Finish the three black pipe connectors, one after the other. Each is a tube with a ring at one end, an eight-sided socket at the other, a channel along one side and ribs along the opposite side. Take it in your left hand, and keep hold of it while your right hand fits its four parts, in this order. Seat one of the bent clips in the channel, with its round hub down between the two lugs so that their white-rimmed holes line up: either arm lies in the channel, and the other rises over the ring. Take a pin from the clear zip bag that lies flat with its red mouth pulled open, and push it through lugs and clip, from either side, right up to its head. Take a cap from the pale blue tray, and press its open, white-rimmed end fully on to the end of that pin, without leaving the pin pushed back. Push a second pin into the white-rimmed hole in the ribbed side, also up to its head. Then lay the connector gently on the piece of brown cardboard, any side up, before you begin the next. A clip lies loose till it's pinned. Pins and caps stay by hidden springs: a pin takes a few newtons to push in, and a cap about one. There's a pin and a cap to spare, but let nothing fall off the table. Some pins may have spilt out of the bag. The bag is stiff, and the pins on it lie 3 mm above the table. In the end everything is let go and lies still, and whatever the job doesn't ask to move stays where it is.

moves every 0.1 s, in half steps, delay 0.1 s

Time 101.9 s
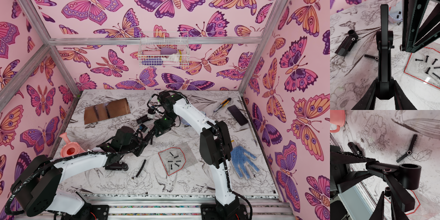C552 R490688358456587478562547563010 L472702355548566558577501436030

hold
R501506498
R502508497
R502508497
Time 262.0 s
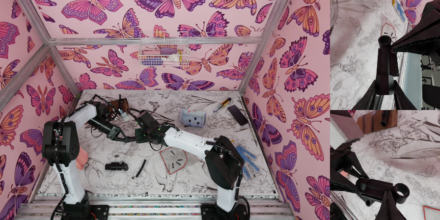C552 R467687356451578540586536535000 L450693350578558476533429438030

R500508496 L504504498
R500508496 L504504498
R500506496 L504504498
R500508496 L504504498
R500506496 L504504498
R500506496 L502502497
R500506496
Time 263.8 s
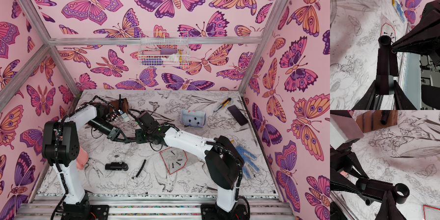C552 R467688355451578539586536535000 L451694350579557475533428439030

hold
hold
hold
hold
hold
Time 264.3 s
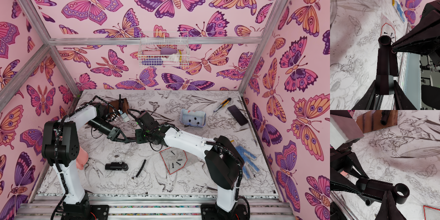C552 R467688355451578539586536535000 L451694350579557475533428439030

R501484520 L503508485490498501490
R504464543 L502516471480496501490
R503444566 L502526456471492505490
R501444565504502500500 L499526461477494507490
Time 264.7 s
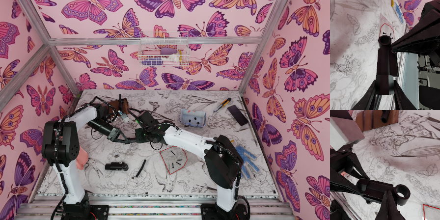C552 R467687356451580535586537536000 L451694348581553475533424444030

R532452568511506498500 L499520476479492515490
R560468565512508493500 L503512492481488519490
R578476571511508490500 L506508499479484522490
R587474575513508491520 L508510498475482524490
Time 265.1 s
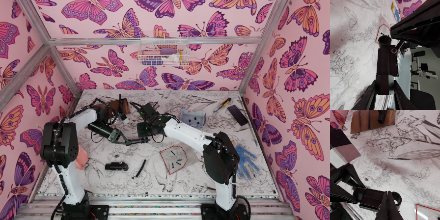C552 R471686361454583532587535535000 L453693346583550476536418455030

R589476572515506491520 L508512498472480525490
R587476565515504491515 L507516500470478524490
R561470549516502494500 L501520498477484521490
R563464550518502495500 L503520499479484522490
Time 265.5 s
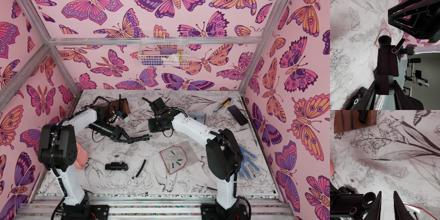C552 R485690369461587531590530532020 L456689347583551479543416469030

R570462554518504495500 L506518502478484524490
R585466560517504492500 L508516503477482525490
R570460554518506495500 L503518502480486523490
R571462555519504493500 L502518504480484523490
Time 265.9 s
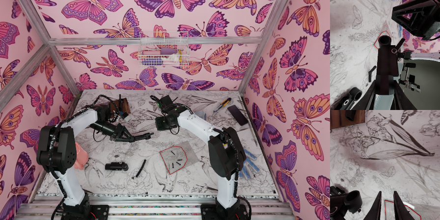C552 R494692373465589530591526532020 L459687347583552481549414482030

R575466553520504491500 L503520507479482525490
R585470557518502490500 L508516510479478525490
R571466553519504493500 L503518507485484524490
R574466555518504490500 L502520508484482525490
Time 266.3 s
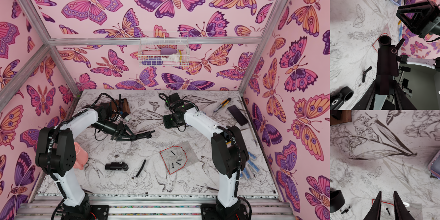C552 R505694377469590530592522531020 L461685348583552483552415495030

R576470556518504490500 L502524511481480526490
R585474560518504487500 L506522513480478528490
R570474554516504489500 L501524510485482526490
R576478556515504488500 L500524514486480529490
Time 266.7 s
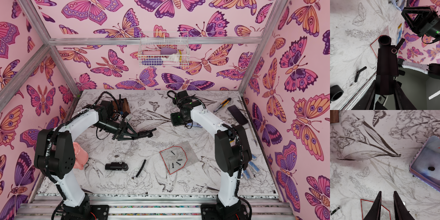C552 R515694381472591531593518531020 L464682349584553484554417509030

R578482560514502485500 L499524516485478531490
R588486566515502484500 L501524520482476531490
R573482561516504486500 L497526519488480530490
R577482561516504486500 L497524524489478531490
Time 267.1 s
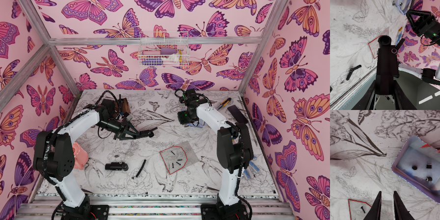C552 R525696384477593530594514531020 L467680349583554484556420523030

R581482566515504484500 L499520528489476531490
R592484571516504482500 L502514530489474531490
R579482562515506484500 L499514531495478530490
R577488561515506484500 L500512533494476532490
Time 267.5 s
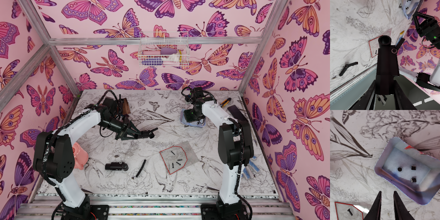C552 R535699389480593530595510531020 L469679349581556485557427537030

R569488563515504484500 L501512536492474531490
R566492568515504484500 L502512534491472532490
R557488560514504485500 L497516531496478528490
R547488556516506486500 L497516534495476530490
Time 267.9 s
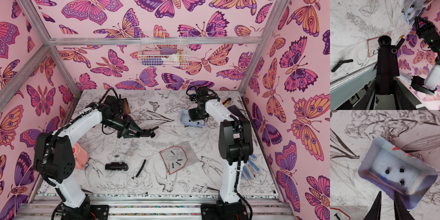C552 R541702393483594529595507531020 L472677351580559486557434549030

R534488555516504489500 L496514536495474530490
R530490557516506489500 L498512537495474530490
R528488561518506490500 L497516534496476528490
R527480558520506491500 L493520533502480527490
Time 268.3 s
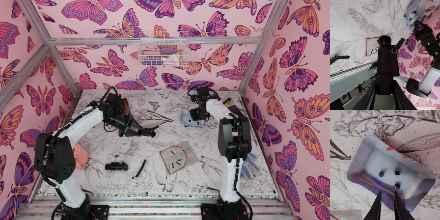C552 R543705394485595527595506531020 L474675352578561487556441559030

R528472553520506491500 L493520533499480528490
R527466551522506492500 L496518536498478529490
R527466551522506492500 L499516535498478529490
R528468549520506491500 L496524533496478528490
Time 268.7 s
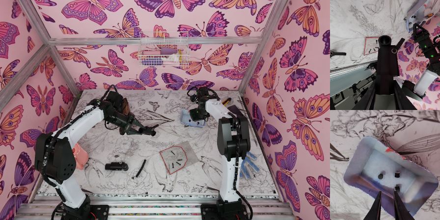C552 R543706395485595527595506531020 L476673354577562488554446565030

R527468546520506491500 L492530531496478528490
R527468546520506491500 L488534530499480528490
R527468546520508491500 L489534531502484527490
R527468546519508493500 L488532530505488525490
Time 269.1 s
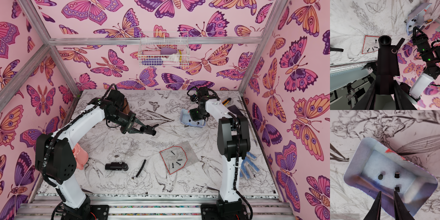C552 R543706396485595528595506531020 L477672354576564489551451571030

R527468546519508493500 L488532530507490523490
R529468544517508492500 L486536529507490523490
R526468545517508492500 L486538529507490523490
R526468545517508492500 L486536529508492524490
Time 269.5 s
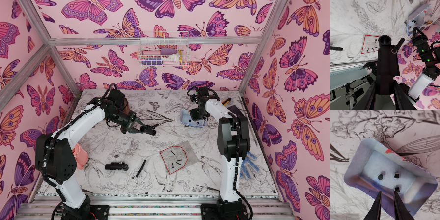C552 R543706396485595528595506531020 L477671354576564489551452572030

R527470543517508492500 L486538529509492523490
R529472540517508492500 L486536529509492523490
R529472540517508492500 L486538529509492523490
R529472540517508492500 L488538530509492523490
R529472540517508492500 L488538530509492523490
R529472540517508492500 L488538530509492523490
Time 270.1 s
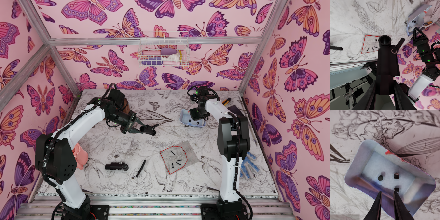C552 R543706396485595529595506531020 L477671354576564489551453572030

R523474538516506494500 L486538529509492523490
R518478531513504494500 L488538530509492523490
R511486519507502497500 L487536527508492522490
R506494509 L489534528509494520490
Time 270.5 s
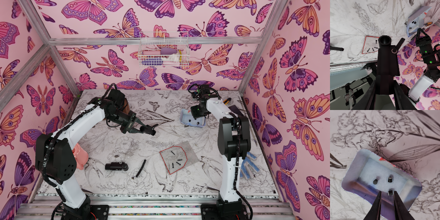C552 R545703400488593534596502530020 L477671355575565490551453572030

R503494507 L489534528509494520490
R504498505 L490532527509494520490
R503500502 L488534526509494520490
R503500502 L488534526507494519490
R503502502 L488534526507494519490
R503500502 L488534526507494519490
R503502502 L488534526507494519490
R503502502 L488534526507494519490
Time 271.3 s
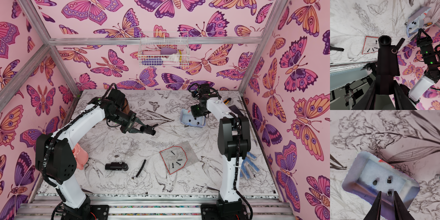C552 R545702401488593536596501530020 L477672355575566490551453572030

R503500502 L489530524508494517490
R503502502 L490522520507494514490
R503502502 L490512515507496512490
R503502502 L491510511505496510490
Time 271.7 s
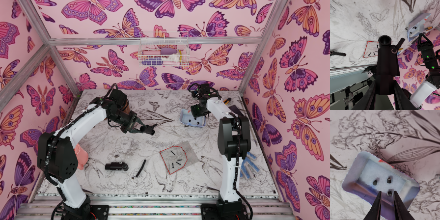C552 R545702401488593536596501530020 L477675357572569492552454572030

R503502502 L492508509505496508490
R503500502 L493510507503496507490
R504500500 L493510507503498507490
L494510506503498507490
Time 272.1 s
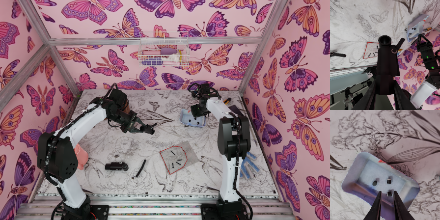C552 R545702401488593536596501530020 L476675357571570493552454572030

L494510506502498508490
L492510505502498508490
L494510506502498508490
L492510505502498508490
L492510505502498508490
L492510505502496508490
L492510505502496508490
L492510505502498508490
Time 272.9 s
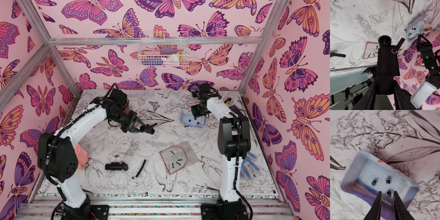C552 R546703401488593535596501530020 L477675357571570493552454572030

L492510505503498507490
L492510505503498507490
R504514505498502499500 L492510505503498507490
R506528509494502498500 L492510505503498507490
R506540509491502499500 L492510505502498508490
R505548503488502500500 L492510505502498508490
R502546497488502500500 L492510505503498507490
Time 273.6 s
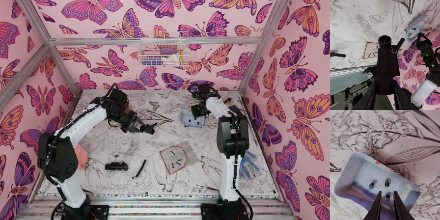C552 R547706402489594533596501529020 L477675357571570493552454572030

R499536497491500499500 L492510505503498507490
R498526499494500498500 L492510505502498508490
R498516499 L492510505502498508490
R498516499496500500500 L492510505502498508490
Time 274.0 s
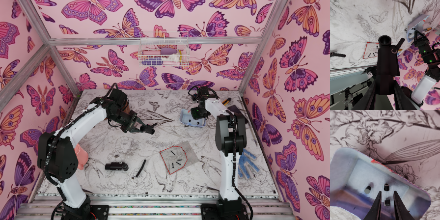C552 R547711402490595529596502529020 L477675357571570493552454572030

R498518499 L492510505502498508490
R498524499496500500500 L492510505502498508490
R497526498493500500500 L493508503501498506490
R497522498 L494506501
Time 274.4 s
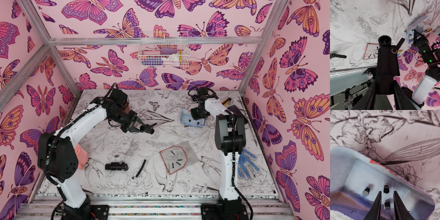C552 R547713402490596527596502528020 L476675358570571494553454572030

R497514498 L496504500
R498508496 L496504500
R498506496 L496504500
R498506496 L497504498
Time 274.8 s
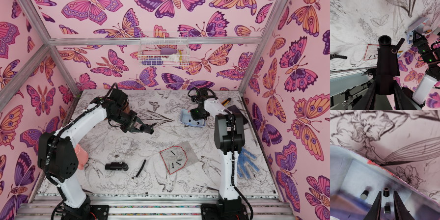C552 R547715402490596526596502528020 L476676358570572494553455572030

R497506498 L497504498
R497506498 L498502499
R498506496 L497502498
R497506498 L497502498
R497506498 L497504498
R497506498 L498502499
R498506496 L497502498
R497506498 L497502498
R498506496 L497502498
R498510496 L498502499
R498514496 L498502499
R498514496 L498502499
R498514496 L498502499
R498514496 L498502499
R498512496
R498512496
R498512496
R498512496
R498512496
R499512497
R500512496
R500510496
R499506497
R499504497
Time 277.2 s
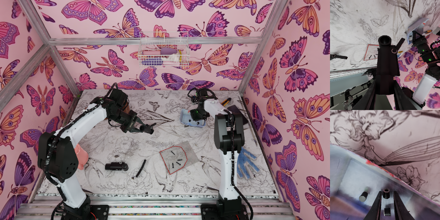C552 R547716402490596526596502528020 L476676358569572494553455572030

R499504497
R500506496
R500506496
R500506496
R500506496
R500506496
R500506496
R500506496
R500504496
R500504496496500500480
R500504496496500500480
R499504494496500500492
R500504496496500500492
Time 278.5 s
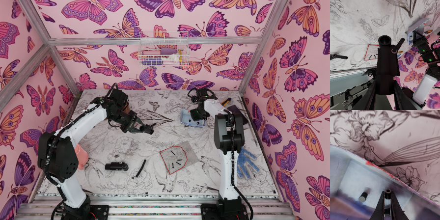C552 R547716402490596526596502528010 L476676358569572494553455572030

R500504496496500500492
R500504496
R500504496
R500504496
R500504496
R500504496
R500504496
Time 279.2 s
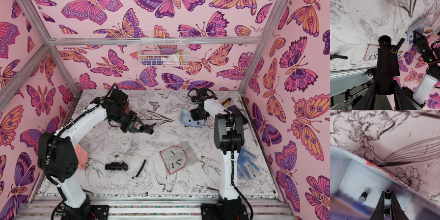C552 R547716402490596526596502528010 L476676358569572494553455572030

R499504497
hold
hold
R501504498
R501504498
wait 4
R501474498 L512502484501506498490
R499444497 L527504470503512499490
R499428497 L533502464504514498490
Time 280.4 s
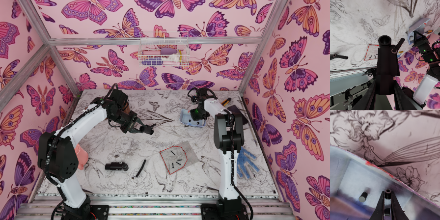C552 R547716402491597524596502528010 L476677357569572492554456572030

R497402501 L541492462508518495490
R496386500506500502492 L543486463512520493490
R497390498508500503492 L537484469512518493490
R480400475503494509492 L525482480512512493490
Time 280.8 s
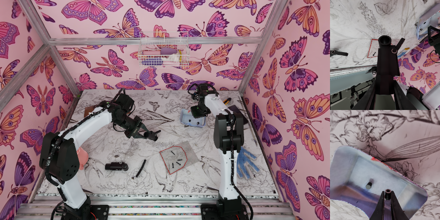C552 R547709401491597521596503528010 L481679351568572486559458569030

R463408450499488516492 L514482493509506494490
R450408437499486523492 L506480502509504494490
R436412430499482528492 L506480502509504494490
R427422425499478531492 L506482502509504494490
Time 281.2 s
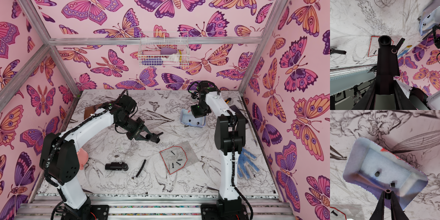C552 R545702395486598515595509530010 L483679348567572484562457566030

R424434423498476532492 L506482502507502493490
R442444442500482526492 L506482502507502493490
R443442444502482527492 L506482502507502493490
R440440442502482530492 L506480502507502493490
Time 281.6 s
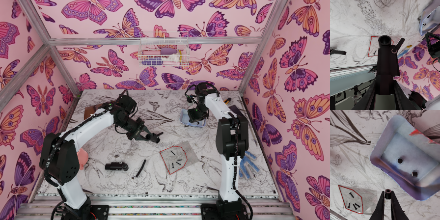C552 R537700385474596506591522536010 L483680348567572484562457566030

R430440427498478532492 L506480502507502493490
R442438446504482527492 L506480502506502494490
R440438445503482528492 L506480502506502494490
R440442438502482530492 L506480502506502494490
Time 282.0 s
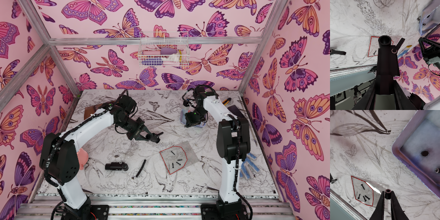C552 R530698376465594499585533541010 L483680348567572485562456565030

R433442423498478532492 L506480502506502494490
R445444441502482527492 L506480502506502494490
R442442442502482530492 L506480502506502494490
R441442436501482532492 L506482502506502494490
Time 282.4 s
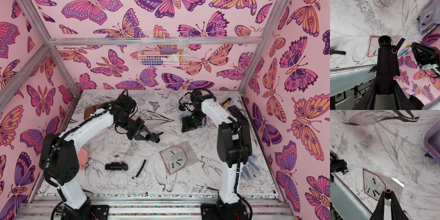C552 R523697367456590491579543544010 L483679348568572485562456565030

R434442422497480534492 L506486502505502496490
R443444440500484529492 L506492502
R445442438499484531492 L503494502
R444444436498484532492 L503494502
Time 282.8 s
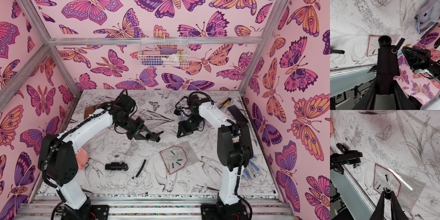C552 R517695359449584483571553547010 L483678348568572486561454564030

R442446427497482534492 L503494502
R446446437499484531492 L503494502
R446446458502488530492 L503494502
R447448478504492527492 L503494502
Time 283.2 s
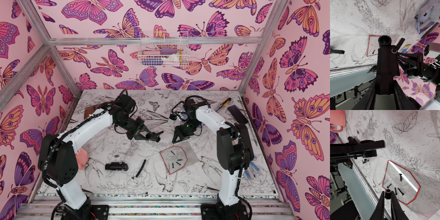C552 R510694350443578474563562548010 L483678348568572486561454564030

R449450486505494525492 L503494502
R455454492507496523492 L503496502
R461458501506498520492 L503496502
R466460509507500519492 L503498502
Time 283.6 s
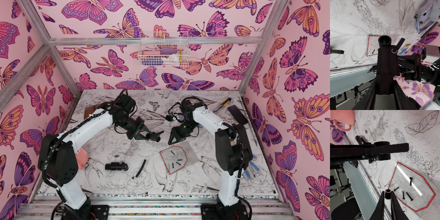C552 R505693348439574471557566549010 L484678348569571486561454564030

R465462513508500517492
R464464515506500516492
R464466515507500514492
R465466513507500514492
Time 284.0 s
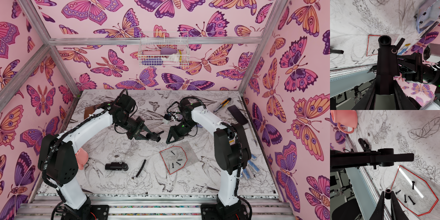C552 R503692349438573471556567548010 L484677348569571486561453564030

R472466510507500514492
R476464508507498514492
R480464506507498514492
R482464505507498514492
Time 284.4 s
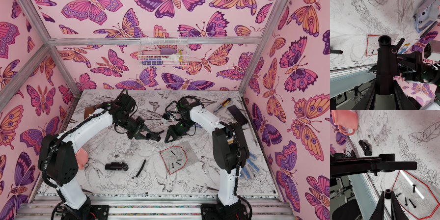C552 R501692350437572472556567548010 L484677348569571486561453563030

R482466503506498513492
R483466504506498513492
R483466504507498512492
R484466502507498512492
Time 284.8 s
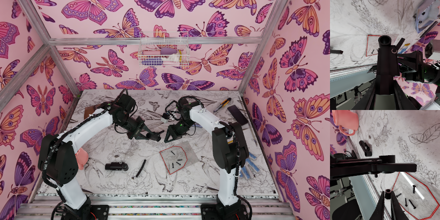C552 R501692350437572472556568548010 L484677348569571486561453563030

R486466500507498512492
R486466500507498512492
R486466500507498512492
R486466500507498512492
R486466500507498512492
R486468500507498512492
R488470500508498510492
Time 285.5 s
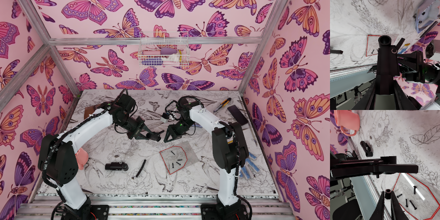C552 R500691350436571471554569548010 L484677348569571486561453563030

R492474502507500507492
R496476502508500505492
R496478502507500504492
R496478502507500504492
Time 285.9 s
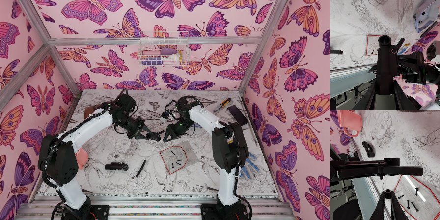C552 R499691350434570471553570548010 L484677348569571486561453563030

R496478502507500504492
R497478501507500504492
R497478501507500504492
R497478501507500504492
R496480502507500504492
R499480502507500504492
R499482502505500503492
R499486502
R499488502
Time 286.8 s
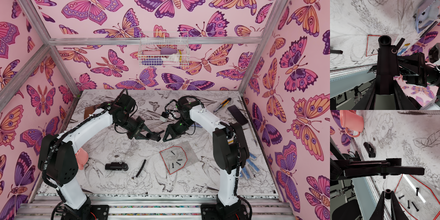C552 R499690350434570472552570549010 L484677348569571486561453563030

R499488502
R499488502
R499488502
R500490500
R500494500
hold
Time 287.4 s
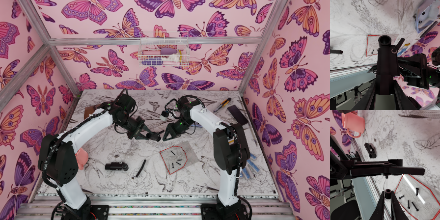C552 R499688351433569473552569550010 L484677348569571486561453563030

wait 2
R496500502
R491500506
R487500509
R485504509500500500492
R485510509
